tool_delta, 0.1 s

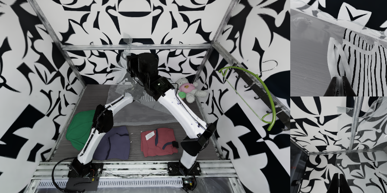R -81 292 485, -52 -1 86, -7 100 -3, 1. L -69 709 611, -8 69 72, 94 -18 28, 9. Camera 801, 0 78 63, 100 0 0

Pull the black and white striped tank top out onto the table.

R500500500500500500499 L498499501500499501491
